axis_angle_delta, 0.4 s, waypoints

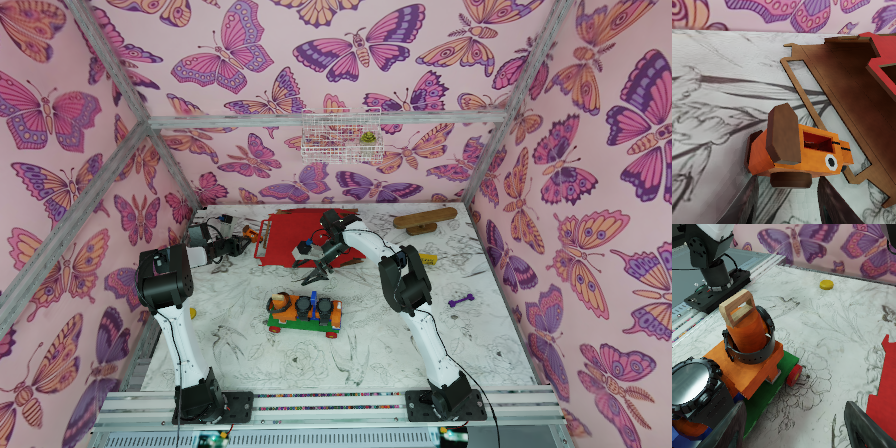R 337 87 125, -43 80 -42, 88 47 -2, 69. L 542 325 27, 68 -52 -51, -43 -85 29, 43. Camera -107 -27 906, 63 0 -77, -1 -100 -1

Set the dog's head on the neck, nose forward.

right position: 0.1 0.1 0.7; rotation: 0.97 -0.21 -0.11 0.8; gripper: 7.0
left position: 0.1 -0.2 0.0; rotation: 0.07 -0.19 -0.98 0.5; gripper: 4.2
